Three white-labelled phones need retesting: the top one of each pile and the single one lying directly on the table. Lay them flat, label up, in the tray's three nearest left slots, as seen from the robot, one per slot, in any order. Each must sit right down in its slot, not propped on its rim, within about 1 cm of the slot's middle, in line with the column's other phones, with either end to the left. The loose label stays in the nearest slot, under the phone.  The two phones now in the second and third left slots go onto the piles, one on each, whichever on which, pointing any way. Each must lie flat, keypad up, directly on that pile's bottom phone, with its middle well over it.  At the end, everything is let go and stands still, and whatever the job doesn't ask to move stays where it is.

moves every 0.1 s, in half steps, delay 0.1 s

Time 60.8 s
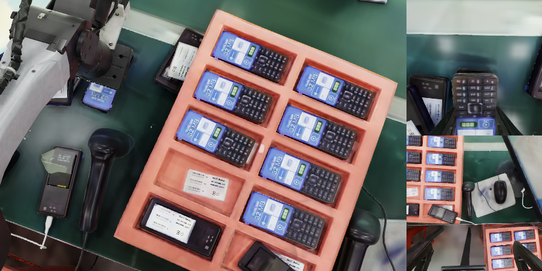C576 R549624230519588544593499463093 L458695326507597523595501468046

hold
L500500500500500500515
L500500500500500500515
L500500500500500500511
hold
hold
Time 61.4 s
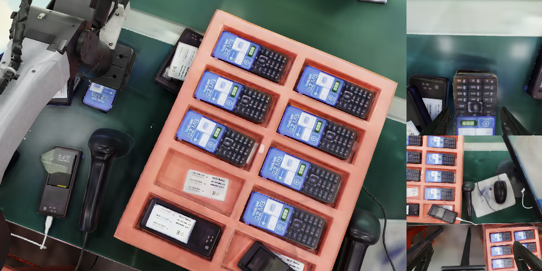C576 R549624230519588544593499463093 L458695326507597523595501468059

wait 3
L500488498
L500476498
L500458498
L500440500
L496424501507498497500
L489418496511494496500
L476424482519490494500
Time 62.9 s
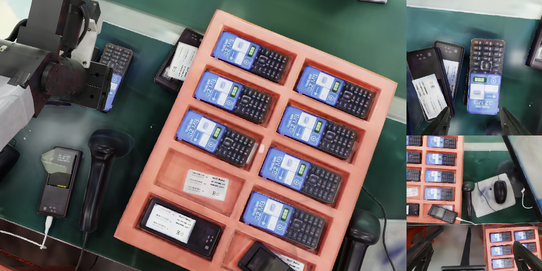C576 R549624230519588544593499463093 L450687316507595531597500477059

L463448529548482493500
L466448535548484493500
L468448536546486493500
L466456525540486495500
L470458524536486497500
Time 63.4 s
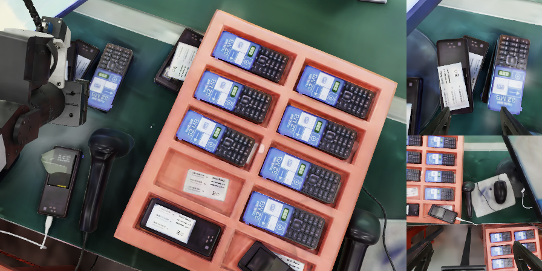C576 R549624230519588544593499463093 L441689314506588548599500488059

L477456529534488498500
L481458528530490498500
L480458526528492499500
L484460525524492498500
L490464522522494498500
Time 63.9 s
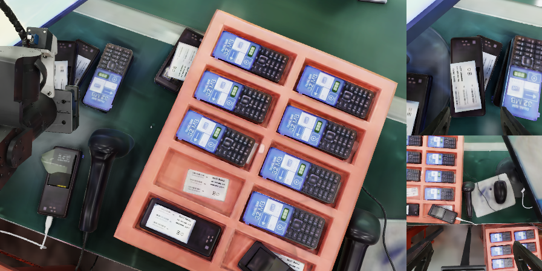C576 R549624230519588544593499463093 L438691314504583555600501492059

L494466523520496498500
L494466522518496499500
L493464520516496499500
L493464518514496499500
L493466516512496500500
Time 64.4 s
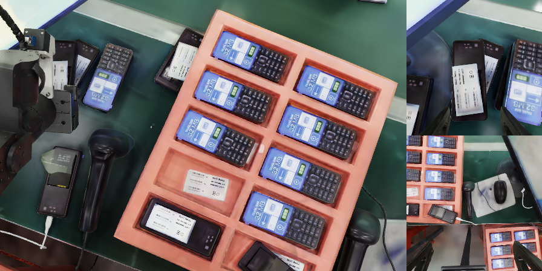C576 R549624230519588544593499463093 L438691315504581558600500492059

L492468514512496500500
L494468513512496500500
L494468513510498500500
L496472511508498500500
L498480509506500501500
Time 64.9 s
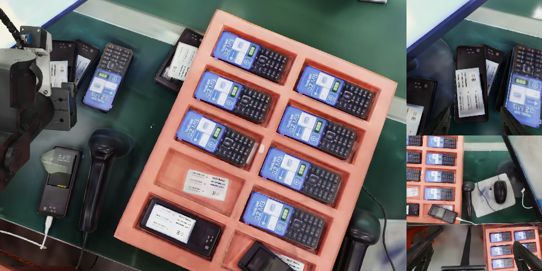C576 R549624230519588544593499463093 L437688316504579561600500494059

L499490506
L501496504
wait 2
L498508513
L496516521500498500500
L495522527
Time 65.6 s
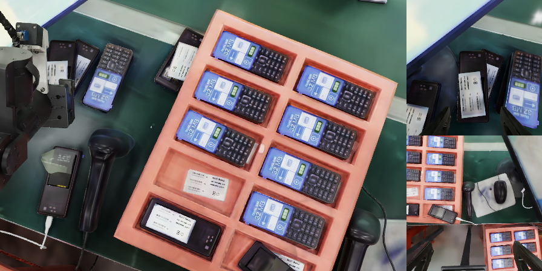C576 R549624230519588544593499463093 L436687317503578563600501495059

L499526525
L501536514
L501538506
L501538506
L500542502
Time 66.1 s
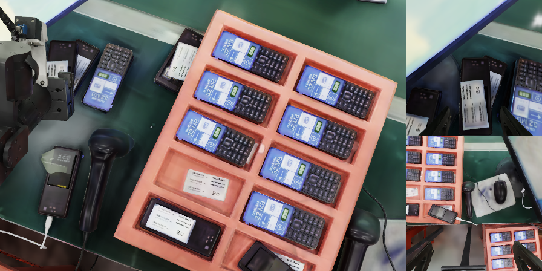C576 R549624230519588544593499463093 L436688321503577564600500495059

L500546500
L500548498494500501500
L501548494492500501500
L500544490492500501500
L500542488492500501500
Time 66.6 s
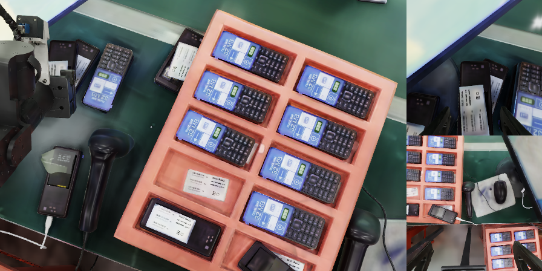C576 R549624230519588544593499463093 L436690322503576565600500495059

L500540488490500502500
L500540488490500502500
L500540488490500502500
L500536488490502502500
L500524490494502501500
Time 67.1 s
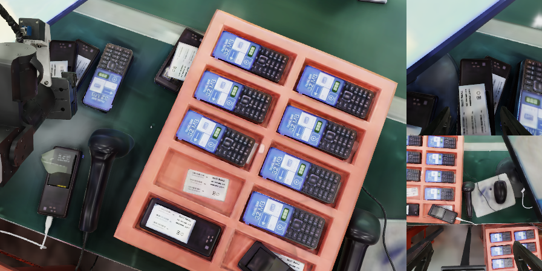C576 R549624230519588544593499463093 L436694321502577563600501496059

L501510496
hold
hold
hold
L502500500500500500476
